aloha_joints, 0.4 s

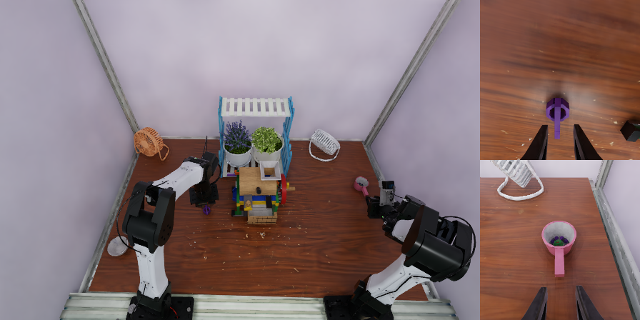R joints -36 98 31 31 -31 -20, 365 -462 53, 87 0 -50, 1 -100 0, 30. L joints -18 112 81 -58 0 -30, 344 190 46, 1 0 -100, 19 -98 0, 26. Camera -115 58 882, 64 0 -77, 0 -100 0
[-0.309, 1.952, 1.417, -1.019, -0.002, -0.516, 0.28, -0.635, 1.714, 0.549, 0.546, -0.539, -0.349, 0.32]

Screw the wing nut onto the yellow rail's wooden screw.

[-0.303, 1.975, 1.377, -0.972, 0.001, -0.500, 0.28, -0.635, 1.714, 0.549, 0.543, -0.539, -0.349, 0.33]
